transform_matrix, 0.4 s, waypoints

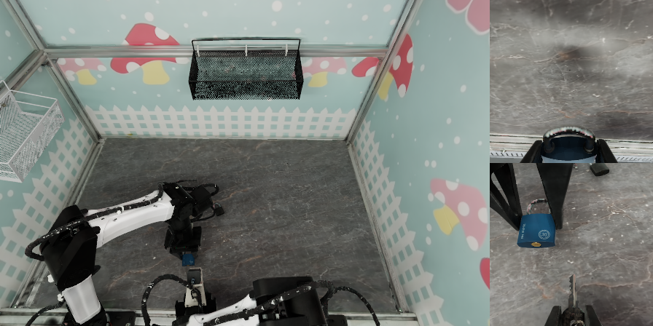R 86 18 82, 80 9 -59, 9 -100 -2, 18. L 181 65 77, -29 -4 -96, 10 -99 1, 37. Camera -104 -107 893, 62 0 -78, 1 -100 1
right matrix: 0.592 0.092 0.801 0.086 0.039 -0.996 0.086 0.018 0.805 -0.019 -0.593 0.082; gripper: 0.018
left matrix: 0.950 0.104 -0.294 0.181 0.097 -0.995 -0.039 0.065 -0.296 0.009 -0.955 0.077; gripper: 0.037

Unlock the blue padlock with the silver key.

right matrix: 0.574 0.141 0.807 0.089 0.083 -0.990 0.114 0.037 0.815 0.002 -0.580 0.083; gripper: 0.012
left matrix: 0.941 0.155 -0.301 0.181 0.147 -0.988 -0.050 0.062 -0.305 0.002 -0.952 0.078; gripper: 0.032
